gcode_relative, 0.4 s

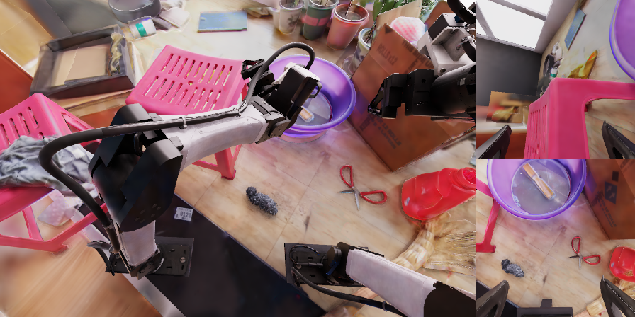R 276 -287 408, 47 0 -88, -2 -100 -1, 92. L 456 -18 310, 90 37 -23, -9 -35 -93, 92. Camera 24 -9 695, 44 4 -90, 5 -100 -3

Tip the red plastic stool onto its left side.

T2 G91 G1 X-1.6 Y31.2 Z-8.5 A5.2 B1.2 C7.3 S91.8
